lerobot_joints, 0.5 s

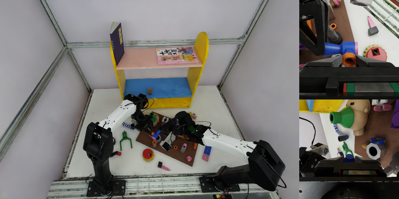R joints 41 80 47 -5 -20 -104, 263 -6 149, 34 74 -58, -27 -52 -81, 25. L joints -29 107 93 -80 36 -76, 243 54 163, -32 -48 -81, -76 65 -9, 22. Camera -118 62 877, 65 -1 -76, -3 -100 -2
{"right_j1.pos": 40.7, "right_j2.pos": 80.2, "right_j3.pos": 46.9, "right_j4.pos": -5.1, "right_j5.pos": -20.3, "right_j6.pos": -103.8, "right_grip.pos": 27, "left_j1.pos": -28.8, "left_j2.pos": 107.5, "left_j3.pos": 93.3, "left_j4.pos": -80.0, "left_j5.pos": 36.2, "left_j6.pos": -75.7, "left_grip.pos": 23}

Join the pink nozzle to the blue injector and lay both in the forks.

{"right_j1.pos": 40.3, "right_j2.pos": 79.1, "right_j3.pos": 46.6, "right_j4.pos": -5.9, "right_j5.pos": -20.9, "right_j6.pos": -104.8, "right_grip.pos": 42, "left_j1.pos": -28.8, "left_j2.pos": 107.4, "left_j3.pos": 93.3, "left_j4.pos": -80.3, "left_j5.pos": 36.0, "left_j6.pos": -75.3, "left_grip.pos": 12}
